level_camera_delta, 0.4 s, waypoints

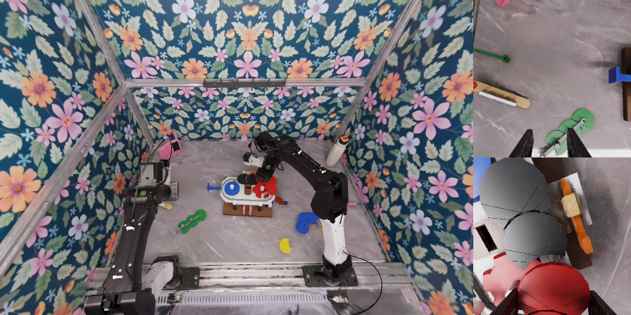R 123 746 505, -16 98 8, 44 0 90, 59. L -259 669 388, -1 81 58, 100 1 2, 31. Camera 883, 0 77 64, 100 0 0

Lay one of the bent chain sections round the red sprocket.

R501503496499499500493 L501502497499500500501
